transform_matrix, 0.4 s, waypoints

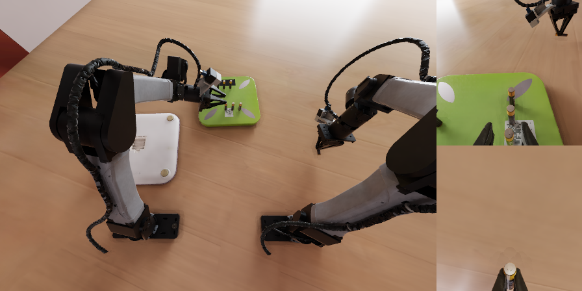R 270 -365 34, -19 8 -98, -3 -100 -7, 9. L 434 -6 95, 7 -95 -30, -100 -6 -5, 27. Camera 54 4 556, 38 1 -92, 2 -100 0
right matrix: 0.982 -0.029 -0.186 0.270 -0.015 -0.997 0.076 -0.365 -0.187 -0.071 -0.980 0.034; gripper: 0.009
left matrix: -0.027 -0.997 0.070 0.434 -0.302 -0.059 -0.951 -0.006 0.953 -0.047 -0.300 0.095; gripper: 0.027

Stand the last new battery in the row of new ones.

right matrix: 0.863 0.466 0.195 0.385 0.356 -0.834 0.421 -0.257 0.359 -0.294 -0.886 0.082; gripper: 0.000
left matrix: 0.336 -0.913 0.230 0.389 -0.666 -0.403 -0.628 0.124 0.667 0.058 -0.743 0.091; gripper: 0.028
